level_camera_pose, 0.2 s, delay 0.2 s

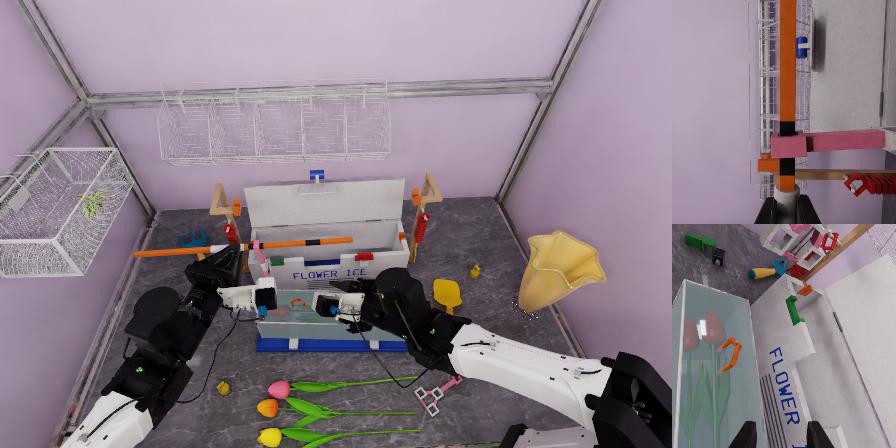R -9 616 365, -73 39 56, 21 -66 72, 32. L -189 500 382, 29 0 96, 0 100 0, 14. Camera 809, -1 74 67, 100 1 0
R498654341427539556521434572032 L453625345529500596500600500014

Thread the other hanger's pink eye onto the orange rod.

R510659332441558557538458582032 L453625345529500596500600500000
